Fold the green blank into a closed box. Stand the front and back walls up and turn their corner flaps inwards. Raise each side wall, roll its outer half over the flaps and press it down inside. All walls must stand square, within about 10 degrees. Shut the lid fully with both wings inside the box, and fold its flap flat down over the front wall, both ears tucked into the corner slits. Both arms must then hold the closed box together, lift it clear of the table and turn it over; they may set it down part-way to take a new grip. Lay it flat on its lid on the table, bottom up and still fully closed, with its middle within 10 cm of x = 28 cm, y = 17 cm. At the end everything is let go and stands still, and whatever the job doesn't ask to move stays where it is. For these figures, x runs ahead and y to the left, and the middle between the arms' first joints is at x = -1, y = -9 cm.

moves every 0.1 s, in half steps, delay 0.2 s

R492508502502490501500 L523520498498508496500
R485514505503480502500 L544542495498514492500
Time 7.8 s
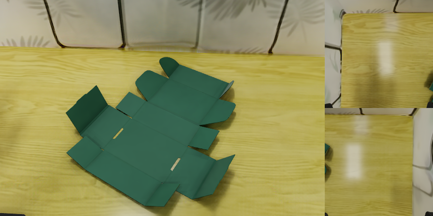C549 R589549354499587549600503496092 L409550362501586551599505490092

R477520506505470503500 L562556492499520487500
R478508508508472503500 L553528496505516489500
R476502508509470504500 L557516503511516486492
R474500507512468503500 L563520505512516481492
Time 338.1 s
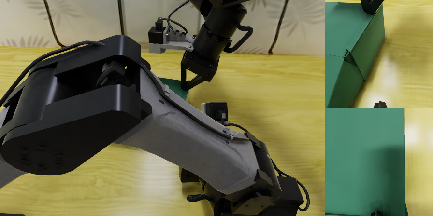C549 R511610366461592493525517595000 L515622339483540590598517510000

L467526503492496512500
L475522503492496509500
L476522501494496510500
L476522501492498509500
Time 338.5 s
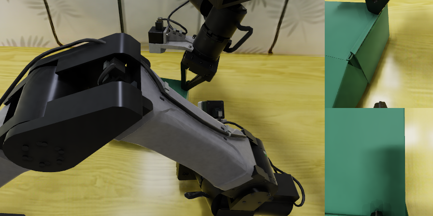C549 R511610366461592493525517595000 L514623340482540590598519511000

L476522501492498509500
L478518500495498508500
L492508502495498504500
hold
hold
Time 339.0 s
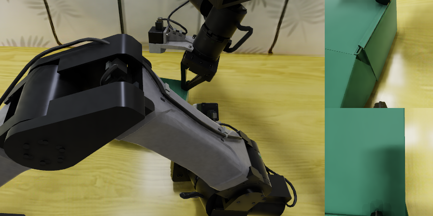C549 R511610366461592493525517595000 L511625340480542589597522512000

hold
hold
hold
L497498501
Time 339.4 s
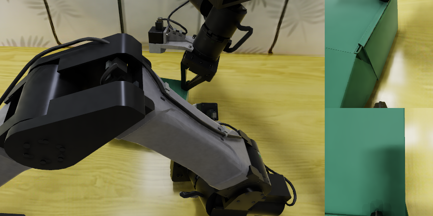C549 R511610366461592493525517595000 L511625340479543588597523512000

L496498502
L494498501
L492498502
L490498501
L493496500
L497494501
L501492503
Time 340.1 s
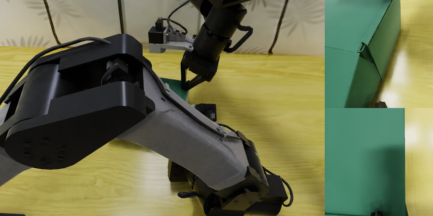C549 R511610366461592493525517595000 L509626340478542588596525512000

L499490502
L499490502
L502488501502500494500
L502488501
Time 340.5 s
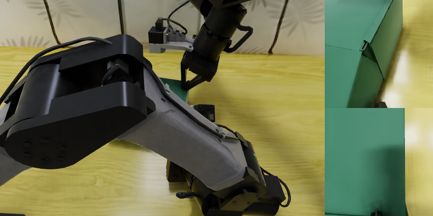C549 R511610366461592493525517595000 L509627340478542588596525512000

L502488501502500494500
L502488501502500494500
L502488501
L503488499
L504490500
L504490500
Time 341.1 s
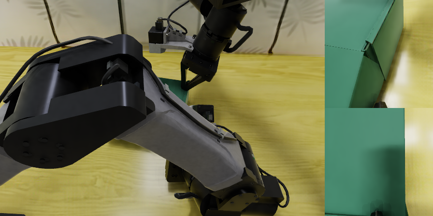C549 R511610366461592493525517595000 L508627340478542588596525512000

L504490500
L504490500
L503492499
hold
